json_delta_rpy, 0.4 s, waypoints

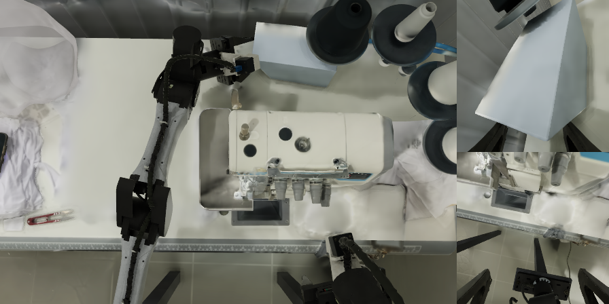R 173 -161 244, 35 8 -93, 21 -98 0, 93. L 646 -37 72, 38 -88 -28, -82 -19 -54, 59. Camera 286 29 925, 15 -1 -99, 1 -100 2

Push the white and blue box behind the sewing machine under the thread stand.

{"right": {"position": {"x": 0.0, "y": 0.1, "z": 0.1}, "rotation": {"roll": 0.0, "pitch": 0.1, "yaw": 0.1}, "grip": 1.00}, "left": {"position": {"x": 0.1, "y": -12.2, "z": -4.4}, "rotation": {"roll": 1.0, "pitch": 1.5, "yaw": 1.2}, "grip": 0.63}}
